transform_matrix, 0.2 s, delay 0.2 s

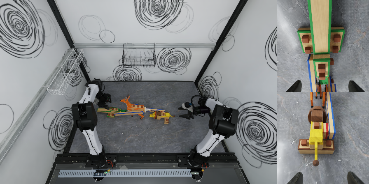R 314 -268 103, 15 84 -52, 99 -14 7, 61. L 372 294 116, 0 -29 -96, 99 -14 4, 63. Camera -126 65 886, 64 -1 -77, 0 -100 1
right matrix: 0.012 0.988 0.152 0.314 0.524 -0.136 0.841 -0.268 0.851 0.070 -0.520 0.103; gripper: 0.061
left matrix: 0.142 0.990 -0.004 0.372 0.949 -0.137 -0.286 0.294 -0.283 0.037 -0.958 0.116; gripper: 0.063

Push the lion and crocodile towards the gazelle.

right matrix: 0.066 0.991 0.113 0.299 0.490 -0.130 0.862 -0.259 0.869 -0.001 -0.495 0.104; gripper: 0.063
left matrix: 0.130 0.990 -0.045 0.368 0.958 -0.138 -0.251 0.296 -0.255 -0.010 -0.967 0.106
